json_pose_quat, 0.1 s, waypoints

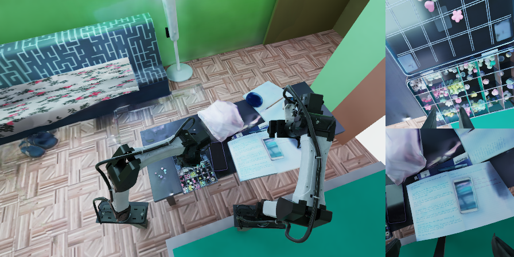R 277 -349 310, 47 1 -88, 2 -100 0, 92. L 214 14 86, 2 -3 -100, 5 -100 3, 21. Camera -142 -20 993, 52 2 -85, 3 -100 -1
{"right": {"position": [0.277, -0.349, 0.310], "rotation": [0.003, -0.970, -0.010, -0.242], "gripper": 0.092}, "left": {"position": [0.214, 0.014, 0.086], "rotation": [0.017, 1.000, 0.024, 0.007], "gripper": 0.021}}

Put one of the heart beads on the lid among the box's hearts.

{"right": {"position": [0.278, -0.349, 0.311]}, "left": {"position": [0.287, 0.022, 0.078], "rotation": [-0.007, 1.000, 0.013, -0.007], "gripper": 0.020}}
